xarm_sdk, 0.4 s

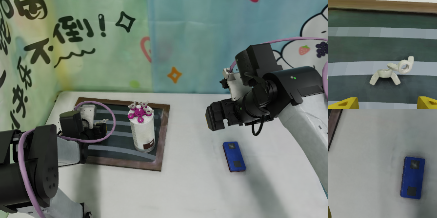R 262 -147 261, 44 13 -89, 29 -96 0, 90. L 359 295 51, 82 5 -57, 6 -100 0, 46. Camera -118 -2 726, 65 5 -76, 7 -100 -1
right.set_servo_cartesian([262.3, -147.4, 261.1, 179.7, -27.7, 17.2])
right.set_gripper_position(811)
left.set_servo_cartesian([359.0, 294.8, 51.0, 179.8, -55.4, 3.6])
left.set_gripper_position(417)

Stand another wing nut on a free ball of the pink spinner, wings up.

right.set_servo_cartesian([262.6, -147.4, 261.0, 179.8, -27.6, 17.2])
right.set_gripper_position(807)
left.set_servo_cartesian([362.3, 297.2, 52.5, 180.4, -56.3, 4.1])
left.set_gripper_position(414)
